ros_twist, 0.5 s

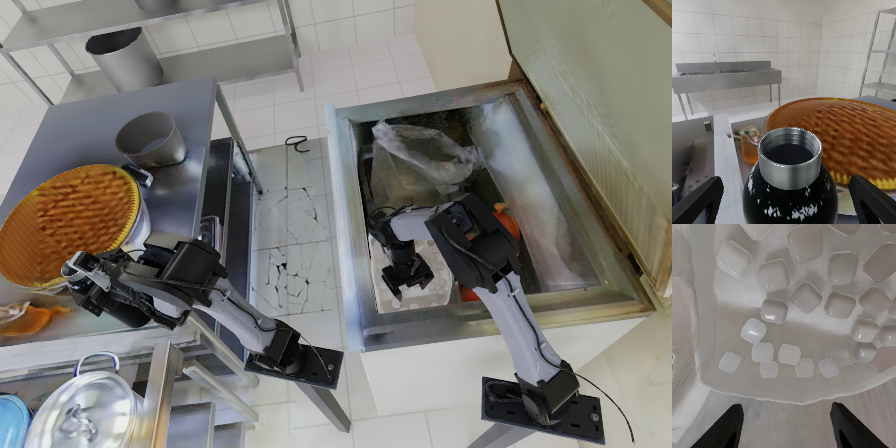R 245 24 89, -16 -13 -98, 60 -80 1, 64. L 59 710 338, 13 99 3, 99 -13 0, 92. Camera -203 -19 1044, 53 24 -81, 21 -97 -14

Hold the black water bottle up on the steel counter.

right_twist: {linear: {x: -0.016, y: 0.003, z: -0.089}, angular: {x: 0.00, y: 0.00, z: 0.01}}
right_gripper: {position: 0.065}
left_twist: {linear: {x: 0.006, y: 0.057, z: 0.000}, angular: {x: -0.01, y: 0.01, z: 0.01}}
left_gripper: {position: 0.092}
